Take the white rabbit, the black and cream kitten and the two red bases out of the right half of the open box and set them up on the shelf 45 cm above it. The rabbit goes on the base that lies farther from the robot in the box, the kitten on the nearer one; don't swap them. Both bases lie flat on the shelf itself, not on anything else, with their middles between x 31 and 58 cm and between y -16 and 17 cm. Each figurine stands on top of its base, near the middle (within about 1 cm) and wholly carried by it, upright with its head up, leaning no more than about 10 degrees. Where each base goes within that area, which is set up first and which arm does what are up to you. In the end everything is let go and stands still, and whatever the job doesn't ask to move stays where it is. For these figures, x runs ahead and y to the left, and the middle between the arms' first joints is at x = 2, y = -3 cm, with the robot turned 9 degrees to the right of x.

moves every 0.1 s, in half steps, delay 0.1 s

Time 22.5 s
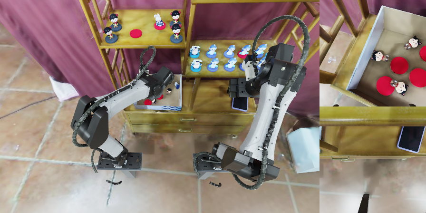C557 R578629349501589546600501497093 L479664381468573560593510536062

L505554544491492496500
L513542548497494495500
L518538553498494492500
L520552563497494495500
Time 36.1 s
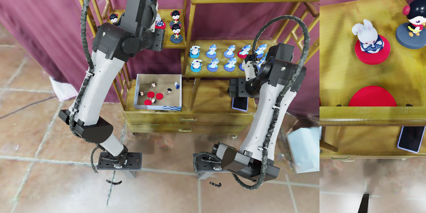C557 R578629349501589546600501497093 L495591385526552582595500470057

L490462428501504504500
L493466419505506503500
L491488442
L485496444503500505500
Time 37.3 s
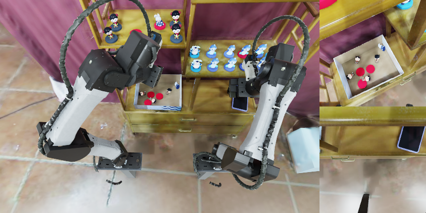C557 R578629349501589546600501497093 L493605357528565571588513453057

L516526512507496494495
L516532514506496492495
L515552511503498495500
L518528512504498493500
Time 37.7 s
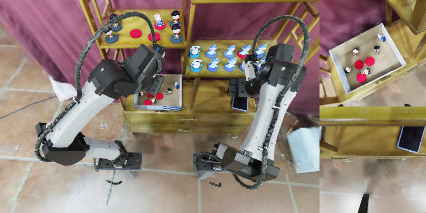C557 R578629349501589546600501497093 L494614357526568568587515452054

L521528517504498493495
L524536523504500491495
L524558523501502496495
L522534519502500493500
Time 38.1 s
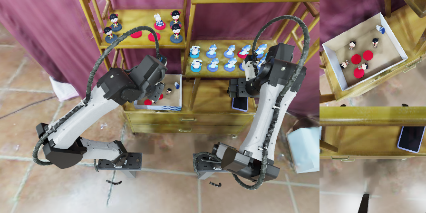C557 R578629349501589546600501497093 L495627357524572565586516451049

L524526529502500493494
L525530539502500491494
L525554547497500497495
L524538537
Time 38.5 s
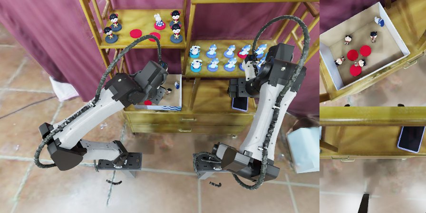C557 R578629349501589546600501497093 L495636359522575562586515451042

L529536542498502494494
L530536550500502494495
L528552559497500495500
L527538547
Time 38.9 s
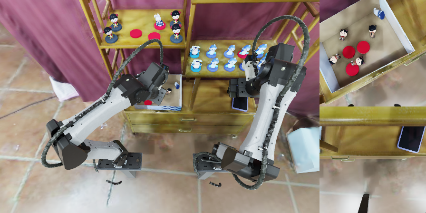C557 R578629349501589546600501497093 L496644363521579558585514450036

L530536550501504496495
L529534557500504494495
L530550567497502497494
L526538553
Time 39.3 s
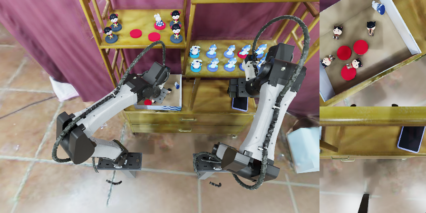C557 R578629349501589546600501497093 L498655370520583553585512449031

L528538553499502496495
L527536557500502494500
L526550570499502496500
L524538554
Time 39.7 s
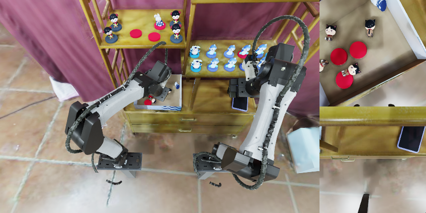C557 R578629349501589546600501497093 L500664376519586548585510448026

L527538555501504496500
L530540558501504496500
L531554571499502498500
L527536557
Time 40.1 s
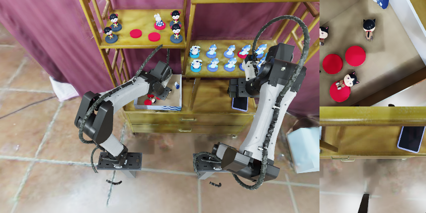C557 R578629349501589546600501497093 L501674382518589542584508446026

L533526562505502495500
L536514567508502492500
L536520573509500494500
L532526566505500497500
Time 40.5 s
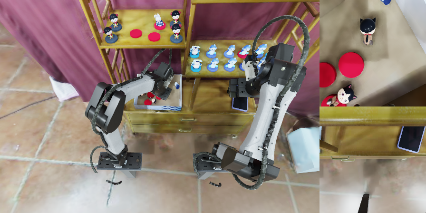C557 R578629349501589546600501497093 L503683388517591538584507445026

L526510551507500496500
L525502547509502494500
L522500546509500494500
L522502546509500496500
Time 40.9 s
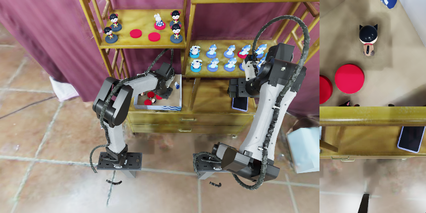C557 R578629349501589546600501497093 L505688391517592536583507445026

L522506544507500496500
L521504540507500496500
L519500541507500496500
L519500541509500496500
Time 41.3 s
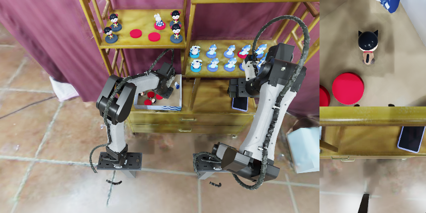C557 R578629349501589546600501497093 L506690394517592535583506444026

L518502539507500496500
L517498535507500496500
L517494533507498496500
L514490529509498496500
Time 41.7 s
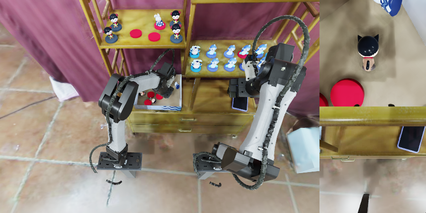C557 R578629349501589546600501497093 L507692395517592535583506444026

L514488529510498497500
L513490528510498497500
L513490528510498497500
L512492522507498496500
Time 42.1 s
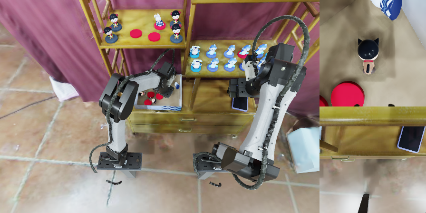C557 R578629349501589546600501497093 L507692396518592535583506444026

L508496514
L502498508
L501500504
hold
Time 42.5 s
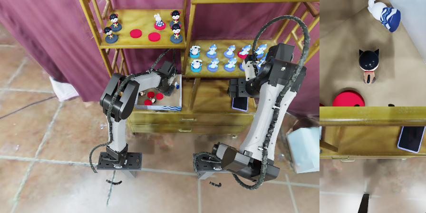C557 R578629349501589546600501497093 L509691399519590538583506444026

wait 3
L498514509
L498528517499498496500
L498528517
L500528515
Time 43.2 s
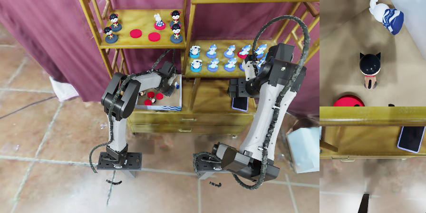C557 R578629349501589546600501497093 L509694400519590538583506445026

L505522511
L506516507501500496500
L506518507
L505516505
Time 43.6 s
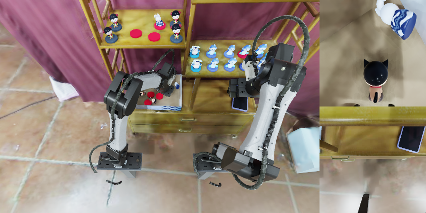C557 R578629349501589546600501497093 L509697403519590539584506446026

L505520505
L505522503
L505520505
L505518505
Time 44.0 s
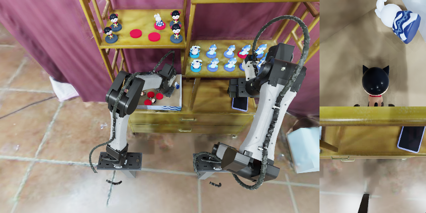C557 R578629349501589546600501497093 L509699403519590539584506446026

L505512505
L503506503
hold
hold
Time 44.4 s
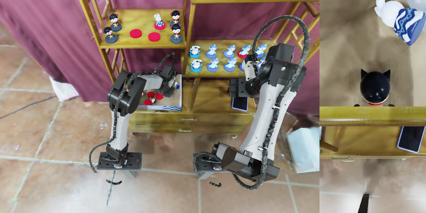C557 R578629349501589546600501497093 L510702404519590539584506446026

hold
L502500499499502496495
L502500499499502496495
L501500498499502498494
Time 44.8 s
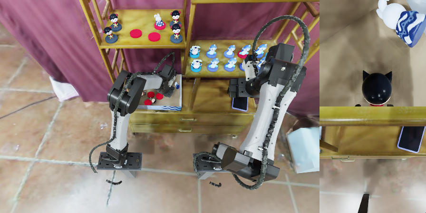C557 R578629349501589546600501497093 L509702405519590540584506446023

L501500498498502499494
L501500496498502501494
L499500496498500501494
L499500498500500500494
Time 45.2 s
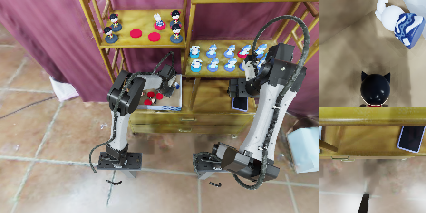C557 R578629349501589546600501497093 L510702405520590539584505446016

L499502496498500501495
L499500496498500501495
L497500497500500500507
L498500499
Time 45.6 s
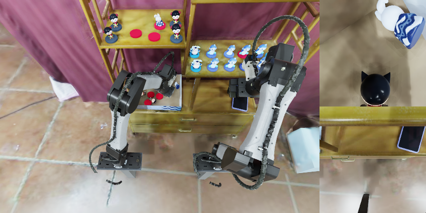C557 R578629349501589546600501497093 L510702405520590539584504446015

L498502499
L499502498
L499500498
L499502498
L498502499
L498502499
L499502498
L499500498
L498502499
L498502499
L497500497
L497502497
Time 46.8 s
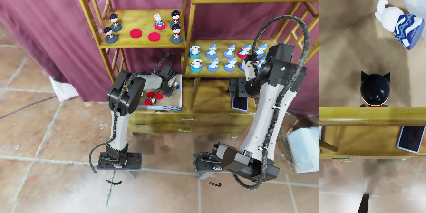C557 R578629349501589546600501497093 L510701405521589540584504446015

L497502497
L497490495
L496478491
L492450486
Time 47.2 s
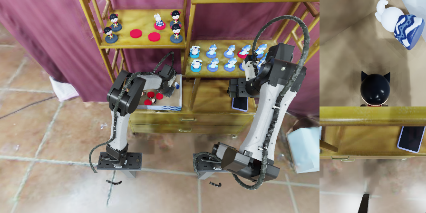C557 R578629349501589546600501497093 L510701405521589540584504446015

L491420480
L496422486
R482496494503500505500 L501412481508502490500
R465492491509502510500 L506410474512504482500
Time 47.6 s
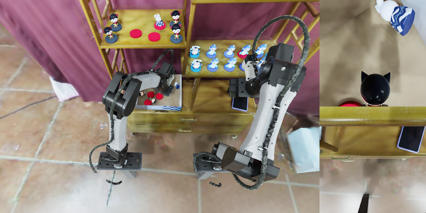C557 R578629349501589546600501497093 L508695401520590538584504446015

R451490486512502513500 L507406463513504478500
R429496481516502521500 L508408452516506473500
R418502480517504527500 L514414451519508468500
R418504486518504530500 L516426450519508468500
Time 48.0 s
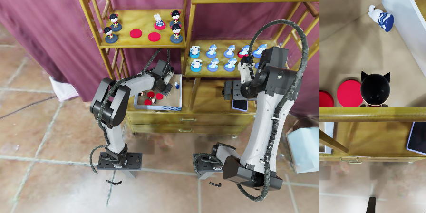C557 R570629346496586551600506499093 L506683394529586542583500444015

R423504489521506534495 L521424453522508465500
R424506495522508536495 L523418453525508460500
R436506502519508532494 L524424459523508463500
R441504503519508534494 L526420456525510462500
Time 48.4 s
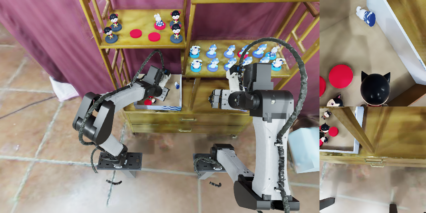C557 R556631341481579558598520505088 L505675384541578547581492442015

R446500506522510536494 L527420454527510460500
R454500506519510532494 L526430458524510465500
R451496509520510536494 L525426452525510462500
R449494511520510538494 L524422450529512459500
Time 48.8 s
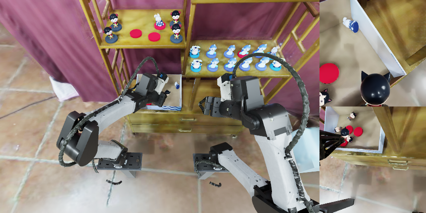C557 R546634338466572561593535510079 L505668375554567552577486438015

R458492513519510532494 L521434455524510465500
R454488514520510536494 L521426453525510462500
R449486517521512542494 L522422449529512459500
R456488515520512536494 L518434456524510467500
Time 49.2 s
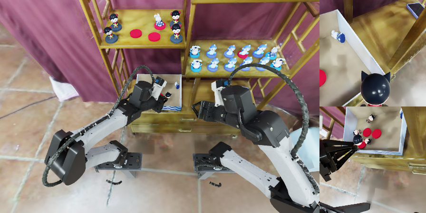C557 R537637336454563563587547516071 L506662365565552555572481433015

R452482521517518535494 L517432461523510467500
R451474527517524533494 L517434469521508470500
R447478526516524531494 L514444465519510470500
R456482530513528528494 L512446468518508473500
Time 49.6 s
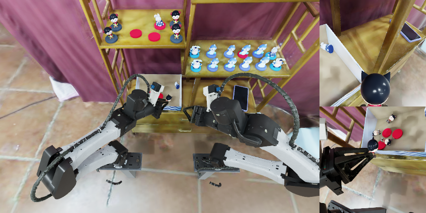C557 R527638334444553564579557522062 L506657358573539556566479428015

R476482533512528522494 L512450482515506478500
R482484536511524518494 L513452486513506480500
R486488535510518514494 L512456489514504482500
R483492529507512511494 L511458485512506484500
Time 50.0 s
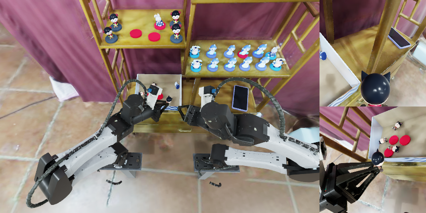C557 R522638337445547569576562518054 L506655354577531556563477426015

R482496527506510509494 L509458485512504484500
R482496525506508507494 L508456490512504484500
R481498522506506507494 L508462490511504485500
R483498521505504505494 L508462490511502485500
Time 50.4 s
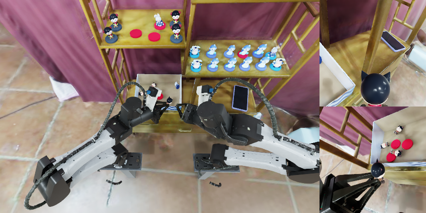C557 R520638339446545572575564516046 L507653352579527555561476424015

R484498519505504505494 L508462490511504487500
R487496514505502505500 L507464494509502487500
R490496509505502503500 L506466500510500489500
R494496508 L506468500510500489500
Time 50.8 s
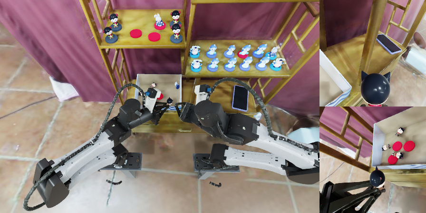C557 R518639341447543573574565515039 L507651350581523554559476423015

R496496507 L506472500508500492500
R496496507 L506472500508500492500
R496496507 L505472503506500492500
R498498507 L501476504505500495500
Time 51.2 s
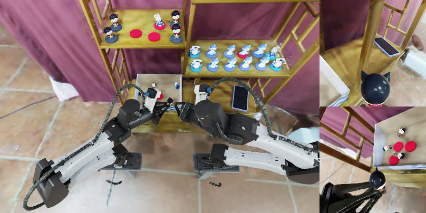C557 R518638341447543573574566515039 L507650350582520554558476422015

R499498504 L501484504
R503498503 L501486502
R503498503 L502488499
L502490499
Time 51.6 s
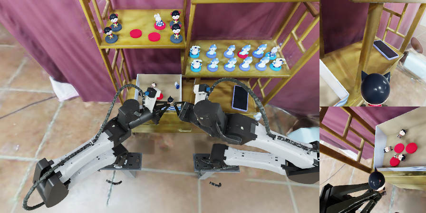C557 R517638342447542574574566516039 L508649350582518554557476421015

L502492499
L500496500
hold
hold
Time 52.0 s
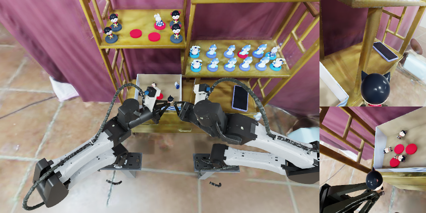C557 R517638342447542574574566516039 L508647350582517554557477421015

hold
R494508510502498501500
R489514521503498505500
R484514525504496507500
R478504518504492509500
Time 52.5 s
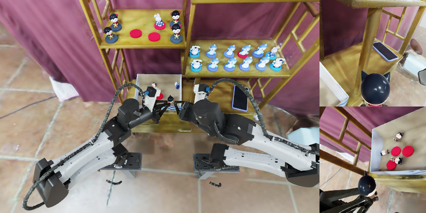C557 R518641345450542576575565514039 L508647350582517554557477421015

R472494513505490511500
R472494511504490509500
R472498511504490507500
R472498511502492506500
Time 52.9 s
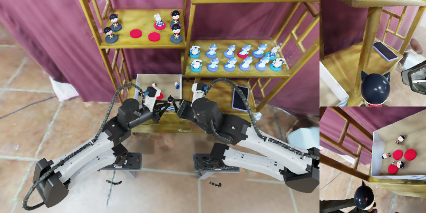C557 R516643348448539576573566516039 L508647350582518554557476421015

R474498511502492506500
R474498513502492506500
R478498510502492506500
R478498510501494504500
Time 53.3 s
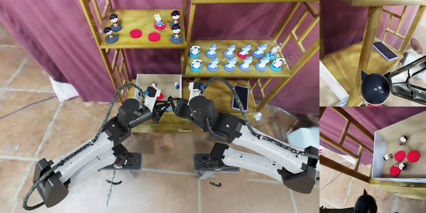C557 R514644351448539576573566517039 L508648350582518554557476421015

R479496506501494504500
R481496507501494504500
R484496508502494506500
R485496506500494506500
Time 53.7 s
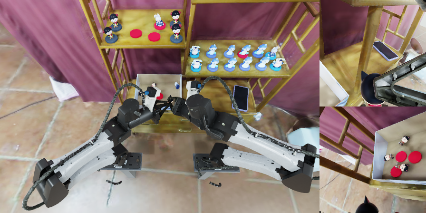C557 R512645352447539576573566517039 L508648350582518554557476421015

R486496502499494504500
R487494497499494504500
R489492497501494504500
R491490496502494506500
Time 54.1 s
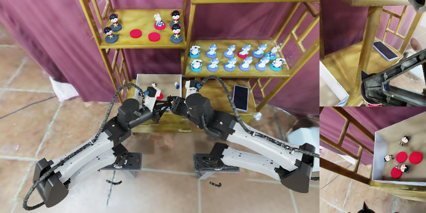C557 R511646354447539576573566517039 L508648350582518554557476421015

R491490496502494506495
R493492496501496504495
R497496497501498502494
R499498498501498502494
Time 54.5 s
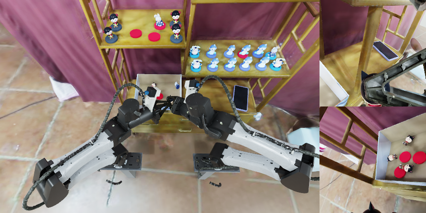C557 R510645353445538575572567519033 L508648350582518554557476421015

R499498498500498500494
R500500500500500500494
R500502500500500500494
R500500500500502500494
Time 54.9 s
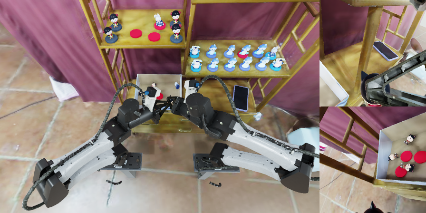C557 R510645353444538574571568519026 L508648350582518554557476421015

R500500500500500500494
R500500500500500500495
R502500499500500500495
R500500500500500500507
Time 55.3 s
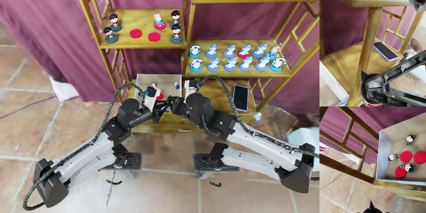C557 R510645353445538574571567519023 L508647350582518554557476421015

hold
hold
hold
L500500500500500500520
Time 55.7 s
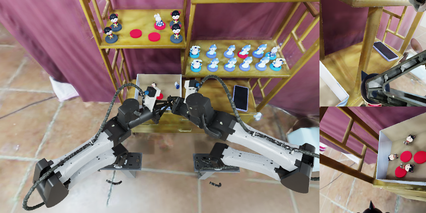C557 R510645353445538574571567519023 L508647350582518554557476421015

L500500500500500500520
L500500500500500500512
hold
hold
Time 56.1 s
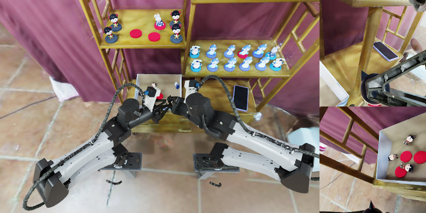C557 R510645353445538574571567519023 L508647350582518554557476421034

hold
L480496487
L460492473
L447504479494496508500
L448518489488496516500
R515476509503502495500 L464550522475492529500
